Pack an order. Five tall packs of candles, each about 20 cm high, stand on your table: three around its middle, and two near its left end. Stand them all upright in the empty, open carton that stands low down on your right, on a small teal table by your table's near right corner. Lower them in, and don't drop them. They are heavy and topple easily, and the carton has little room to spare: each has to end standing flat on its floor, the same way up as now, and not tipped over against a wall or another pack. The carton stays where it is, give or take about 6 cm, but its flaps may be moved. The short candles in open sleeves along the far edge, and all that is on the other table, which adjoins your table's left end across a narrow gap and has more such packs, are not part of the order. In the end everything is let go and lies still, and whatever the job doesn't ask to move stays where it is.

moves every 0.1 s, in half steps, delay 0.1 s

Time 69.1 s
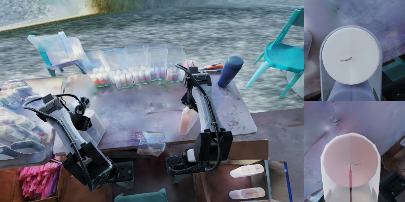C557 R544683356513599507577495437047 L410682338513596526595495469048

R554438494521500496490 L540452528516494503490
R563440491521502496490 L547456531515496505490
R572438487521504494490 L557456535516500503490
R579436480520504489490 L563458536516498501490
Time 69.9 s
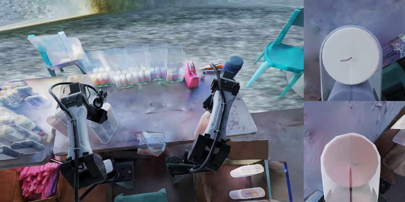C557 R566680346511599506569497428047 L429680346514595526593497462048

R568438484520502489490 L556468526514496501490
R571442480519502487490 L558466527514494499490
R571448478519502487490 L560468527512496500490
R571454478517504487490 L560468529512496500490
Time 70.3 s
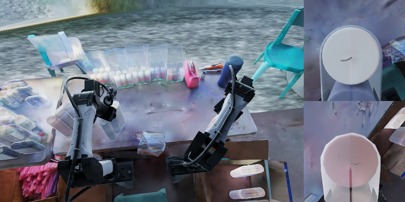C557 R577679340511599507564498424047 L439680349514596526591497459048

R573462477517504487490 L563466532512496500490
R576468475515504484490 L565466536514496501490
R574476471515506486490 L566460540516496499490
R566490463511506486490 L567454543517494497490
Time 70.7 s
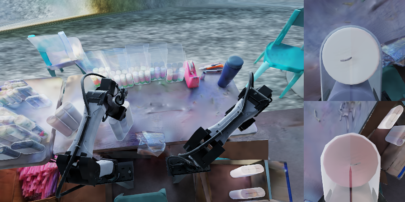C557 R588679332513599509559500419047 L451681350514596523590497455048

R558504458510506490490 L569448543519494497490
R551514454508506491490 L573446546519496497490
R536502472508502491490 L551446542521494498490
R531506473508500491490 L554446540521494496490
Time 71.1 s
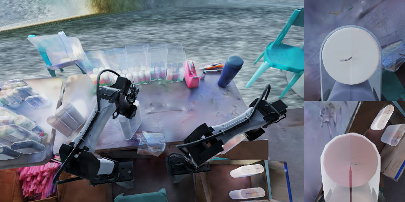C557 R597684323514599508552500415047 L463682352515596522588497453048

R534512470508502489490 L558446539521494498490
R538522458508506489490 L572444541521498498490
R530508469506504489490 L558444539519496493490
R526508470506504489490 L558444539519496493490
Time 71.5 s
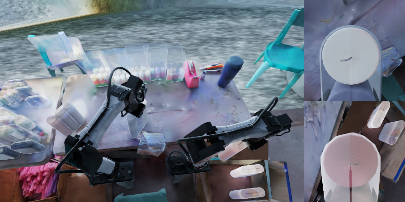C557 R600692315514599508548501412047 L472682354514597522587499451048

R528516468508504487490 L562442538519496493490
R532526457506506487490 L576442538519498493490
R526510470506504487490 L559444531519496493490
R523510472506502489490 L559444531519496493490
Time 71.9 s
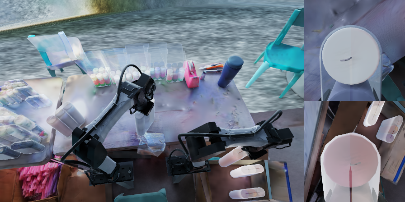C557 R602701307514599508544501410047 L482681356514597522586499449048

R528518468506504487490 L565444532519496493490
R532528459506506487490 L577444534519496493490
R528516470504504489490 L558444529518496491490
R523518472504502491490 L558446527518496491490
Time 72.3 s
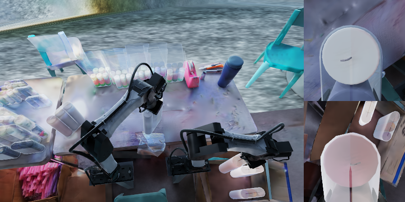C557 R603709300515599508539501408047 L493681357515596522585499447048

R528522468504502489490 L562446528518496493490
R532532457504506487490 L578446530519498493490
R528518470504504489490 L562446526518498491490
R525522474504502491490 L561448523518496491490
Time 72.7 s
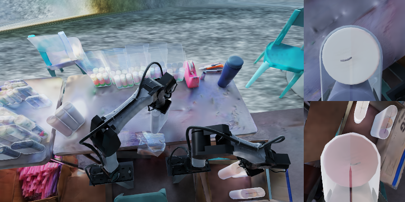C557 R604718293516599507535501406047 L503682358515597521584499446048

R527528472504502489490 L562450526518496491490
R533534465504504487490 L570450527520496491490
R527522472504502489490 L560450525518496491490
R525516484504500491490 L551450523518496491490
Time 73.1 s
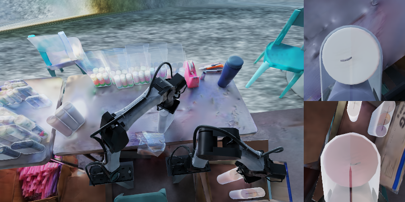C557 R604727287516598506532501405047 L513683359515597521583500444048

R528512493504498489490 L542450524518496491490
R532508494504500487490 L540450526520496489490
R531504496504500489490 L537450523520496489490
R529500495506500489490 L533448522520496489490
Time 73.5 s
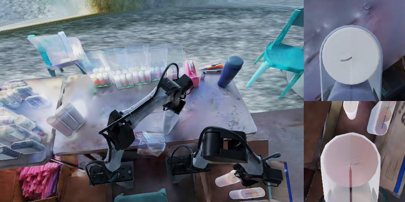C557 R603733285516599506532501405047 L519685359514597520583500444048

R531496497506500489490 L532444524520496489490
R531494497504500487490 L530442526520496489490
R533494498504500487490 L528442525520496489490
R533494498504500487490 L526444523518496489490
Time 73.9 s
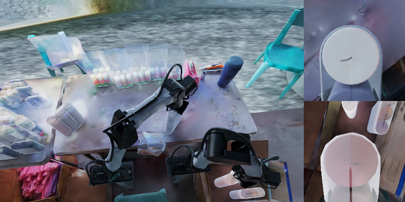C557 R603736284515599507531501405047 L522686359515597521582499443048

R531492497504500489490 L522444522518496491490
R531486499504500489490 L516444521518496491490
R532482502504500489490 L513444521518496491490
R535480500504500487490 L509444520518496491490
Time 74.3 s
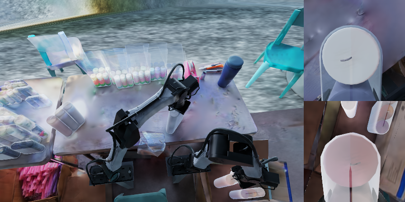C557 R603738283515599507531502405047 L524686360515597521582499443048

R535478500504500487490 L509444520518496491490
R534478502504500487490 L509444520518496491490
R534478502504500489490 L509448518516496491490
R532478502504500489490 L506458513514498492490
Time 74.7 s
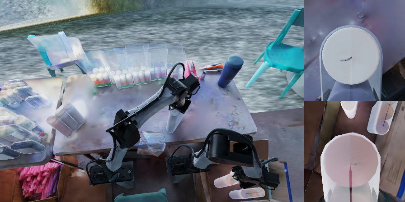C557 R603738283516599507531502405047 L525684361516596524583500444048

R531480499502500488490 L503472507509498496490
R529480497500500490490 L500480502505500497490
R525482494499500492490 L502480502505500495490
R519486495499502494490 L500484500
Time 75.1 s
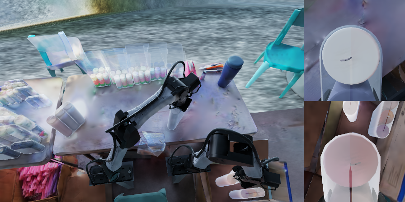C557 R605737284518598509531503405047 L525681362517595527583501445048

R509492497 L498486500
L498488500
L498488500
L498488500
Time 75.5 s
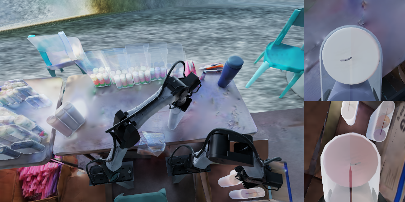C557 R607736283520598509531502405047 L526681362517594528583501445048

L496492497
L496500497
L498506498
L498510498
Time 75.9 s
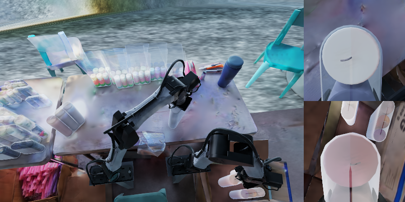C557 R607736283520598509531502405047 L526678362519594530583500445048

L498510498
L498508500
L500506500
L500504500
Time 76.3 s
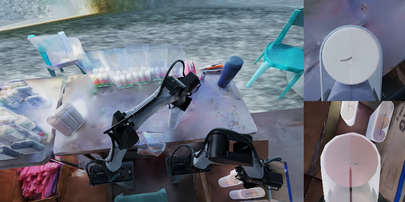C557 R607736283521597508531502405047 L525679362519594529583501445048

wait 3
R497514504499502504490
R499526508497504506490 L500504500
R484550511496504509490 L500506500498500502490
R463576514495502515490 L500508502
R448578515498500522490 L500506502
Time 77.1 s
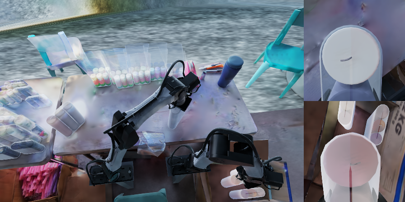C557 R610737283525597507528499404047 L525679362519594529583501445048

R440580516500500524490 L500508502
R453576510497498518490 L500510502
R468582506496498513490 L500514502
R470590507496498513490 L500514502
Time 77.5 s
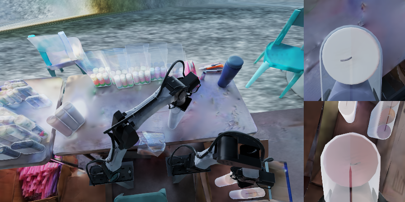C557 R606746284520598507527501404047 L525680362519594529583501445048

R456600516497496516490 L500514502
R443606524498496520490 L500512500
R431604534500496520490 L500512500
R426600537498498520490 L498510500
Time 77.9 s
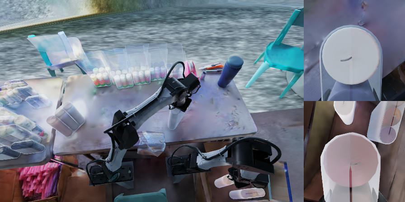C557 R607759285522597506528500404047 L526682362518594528583501445048

R421592543498498520490 L498508500
R419588544498500520490 L498504500
R415586544498500520490 L498504500
R411586543496502522490 L498502500
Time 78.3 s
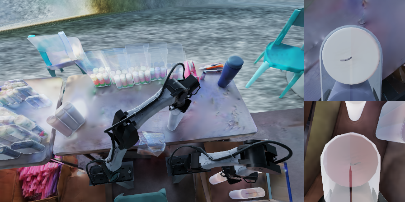C557 R603771291521597507530500405047 L526684362517594528583501445048

R416588538496502520490 L498502500
R423588531497502518490 L498500500
R432566516495504517490 L498496500
R444560508495502517490 L496494499
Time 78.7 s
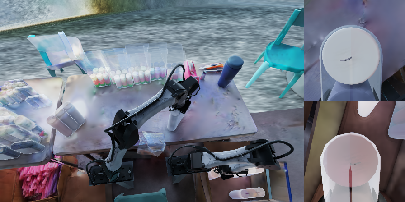C557 R599782298520598508530502405047 L526687362517595528583501445048

R459556505494502511490 L496492499
R469558503494500509490 L496494499
R461542501494500511490 L496494499
R447538499494498513490 L498498500
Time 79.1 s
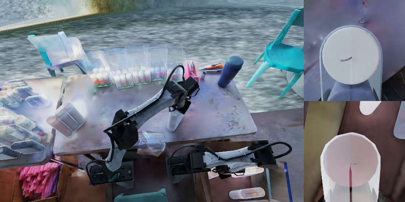C557 R600789299521597508529502404047 L526687362517594528583501445048

R440538497493498515490 L498500500
R440542497493498517490 L498502500
R442536498493498515490 L496502497
R445534498494498513490 L496508497
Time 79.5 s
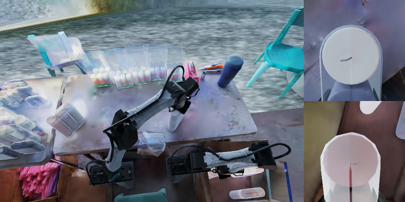C557 R600792299521598508528502404047 L526687362518594529583501445048

R445534498494498513490 L496512499
R445532498493498515490 L496514499
R442526494493500515490 L496512497
R441520491493500515490 L496512497
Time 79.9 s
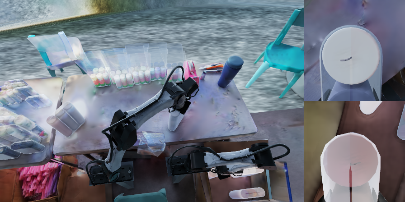C557 R600795299521597508528502404047 L526687362519594529583500445048

R441520491493500515515 L496512497495500503527
R440518493493500515515 L496512499495500503527
R440518493493500515513 L496514499495500503523
R434520494493500517500 L498530498493500507500
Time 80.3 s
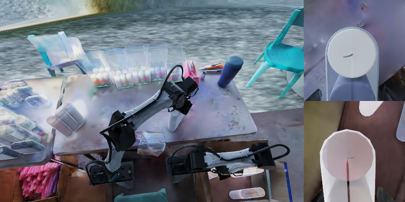C557 R601795299522597508528501404060 L526684362521593531583500445074

R434520494493500517500 L498542498490500510500
R438520493495500517500 L498542500490500510500
R446516494495500515500 L500540500490500508500
R468510496496498509500 L498532498493500507500
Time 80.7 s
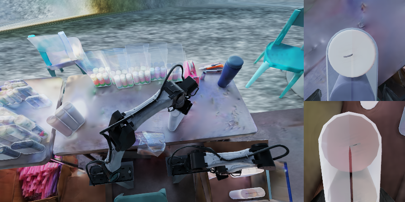C557 R597796299519598507528502404060 L526686362520593530583500445074

R484504497497498506500 L499516496
R490502498 L499506496
R494502501 L499504496
R496502501 L501504496
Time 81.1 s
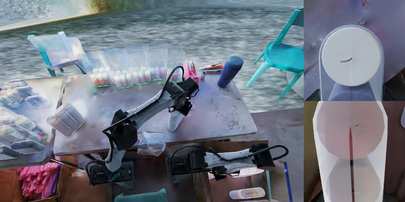C557 R594797298516598506527501404060 L526688362518594529583501445074

L500504498
hold
hold
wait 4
R500484500 L500490500500500500518
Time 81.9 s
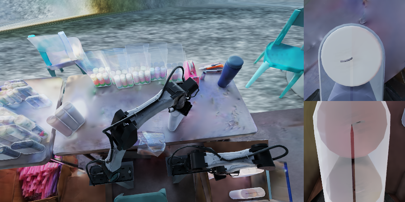C557 R594797298516599506528501404060 L526688362518594529583501445074

R500470502 L500478500500500500518
R508440501 L502456502500500498509
R518414501501500494500 L507434505
R526398501500500490500 L501426506505500495500
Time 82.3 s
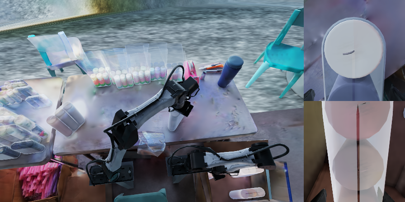C557 R590793298511599505528502404060 L524686361515595527583502445091

R536394502500500488500 L494426509505500495500
R536402504502500488500 L468438510505500495500
R537412507502500488500 L444448516505500495500
R531428506502500490500 L432452516505500495500
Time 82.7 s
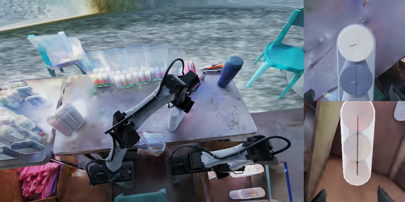C557 R590777298510599505529502404060 L523677362516595527583502445091

R533434510502498490531 L419444508505502493500
R530436514501498492531 L414440501507504493500
R530434516499498492515 L413444500507504493500
R534432516500498490500 L410452502507504493500
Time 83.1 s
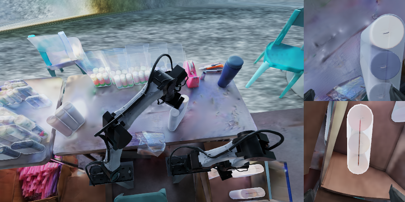C557 R590768300508600505532502405091 L510673364516595527584502446091

R536432517500500488500 L410458502507504493500
R540434517502500488500 L412460502507504493500
R541432520500500488500 L416460503507506493500
R545430522500500488500 L414462501509506494500
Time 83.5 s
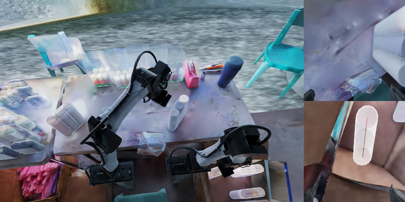C557 R589759302505600505536503407091 L495669365516595528585501447091

R546428525501500486500 L415466499507506493500
R546426527501500486500 L415468497509506494500
R541422530501498486500 L415468497509506494500
R539422529502498486500 L418470495509506494500
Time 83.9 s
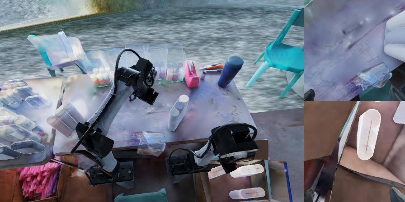C557 R588750306503600505541503409091 L481666367517594529585501448091

R535418533502498486500 L416472493509506494500
R530414538502498486500 L416476491509506494500
R527414540503498484500 L419478489507506495500
R523412543503498482500 L421478488509508496500
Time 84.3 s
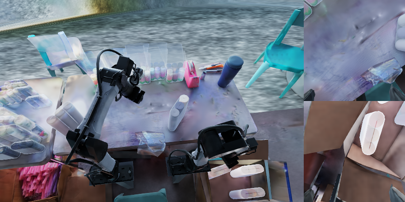C557 R587739311501600504546503411091 L466664367518593531586500450091

R515410543503498484500 L423480486509508496500
R508406546505498485500 L424482484509508496500
R518428534505502483500 L450482485509508496500
R514430535507502483500 L452484483509508496500
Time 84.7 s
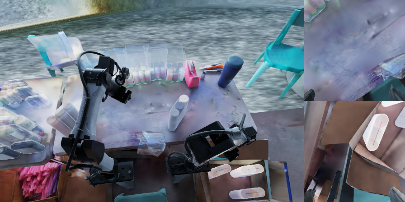C557 R584728317501600503552502415091 L452663368519593533587500451091

R499424538507502485500 L446486482507508493500
R493412548507498485500 L432486484509504496500
R507424542509502481500 L450486485509506496500
R501426541509504483500 L454486484511508496500
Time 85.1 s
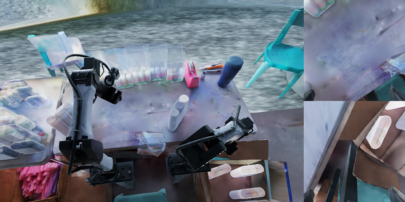C557 R580719322502600504557502418091 L441663367520592534588499452091

R487424538509502485500 L448486482511506494500
R484414546509500483500 L436486480511504494500
R495426540511504484500 L455486482511506496500
R491428541511504486500 L456488484511508496500
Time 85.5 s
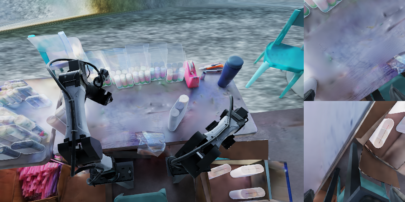C557 R574710327504600504562501422091 L430663366521591536588499453091

R480424541510504488500 L448490484511508496500
R475416548513502486500 L434492484511504496500
R487428538513506484500 L453494489511506496500
R483430538513506486500 L452496493511508496500
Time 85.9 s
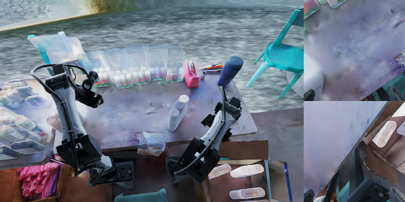C557 R568701332505600505567500425091 L419663363521590539589499455091

R475426538512504488500 L447496492513506494500
R469418545514502488500 L430496491513504494500
R483436536514506488500 L454492496513506496500
R481438535514506490500 L454490496514506499500
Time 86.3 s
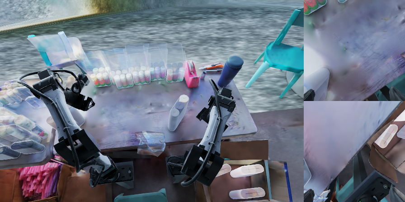C557 R562693337507600507571499429091 L408666361523588541590497456091

R471436535512504492500 L446488494516506499500
R461424546514500490500 L428490491517502497500
R477440537514506492500 L452490497514504499500
R475446536514506492500 L452490497516506499500
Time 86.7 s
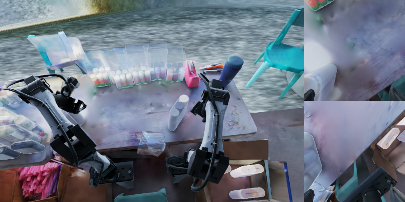C557 R555685342509599508575499434091 L398667359524587544590496457091

R465444538512504492500 L444490494516506499500
R451436546514500492500 L425494488519502497500
R446444551516500493500 L425502488517502497500
R442454550515502495500 L427500489519502497500
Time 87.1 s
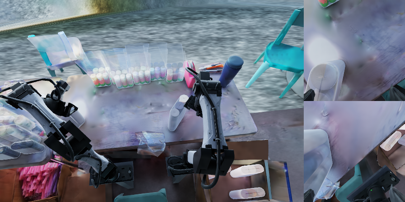C557 R546679348511599510579498439091 L387669356525584547591496458091

R443462547513502494500 L433498490520504500500
R463466536513506496500 L450492495518504501500
R470476533515508497500 L460492497516504501500
R472484530514506499500 L466490498516504503500
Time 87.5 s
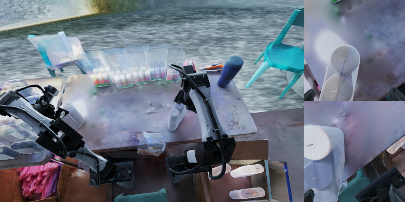C557 R536676354512599512583497444091 L376672354527582551591496459091

R470488529513506498500 L464492498514502501500
R476488530514506499500 L468494496514502501500
R481484529514506499500 L474492499512500502500
R485482526514506499500 L480488500512500502500
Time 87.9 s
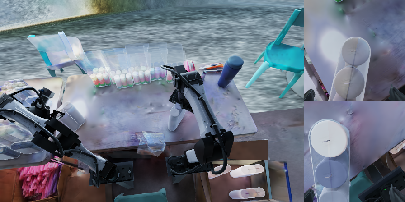C557 R531678356513599512584496446091 L371674352528580553591496459091

R487482526514506501500 L481486503512500502500
R487482526514506501500 L482488501512500502500
R487480526514506501500 L482490501510500500500
R487480526514506501500 L482488501510500502500
